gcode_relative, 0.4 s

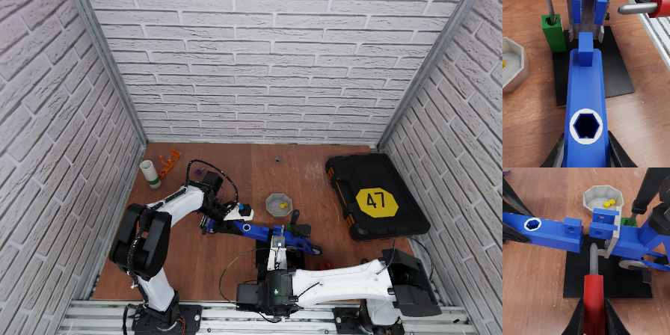R 139 -15 127, 75 -3 -66, -5 -100 0, 17. L 260 90 89, -17 -71 -68, -98 19 4, 34. Camera -115 66 891, 63 -1 -78, 1 -100 2

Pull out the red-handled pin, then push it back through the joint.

T1 G91 G1 X0.0 Y0.0 Z0.0 A0.0 B0.0 C0.0 S0.0
T2 G91 G1 X-0.2 Y-0.3 Z0.2 A-0.1 B-0.1 C0.0 S0.0
